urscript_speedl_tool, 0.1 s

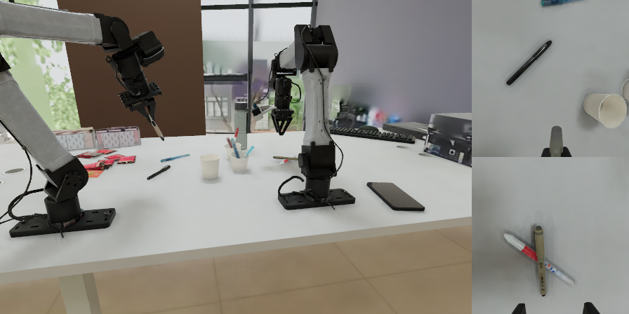R 171 206 977, -1 100 6, -9 -6 99, 42. L -251 120 752, 9 87 48, 86 -31 40, 8. Camera 329, 0 31 95, 100 0 0

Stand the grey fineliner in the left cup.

speedl(in_tool([0.001, -0.002, 0.027, 0.00, 0.00, 0.00]), a=5) # right
rq_move(157) # right
speedl(in_tool([0.000, 0.000, 0.000, 0.00, 0.00, 0.00]), a=5) # left
rq_move(255) # left
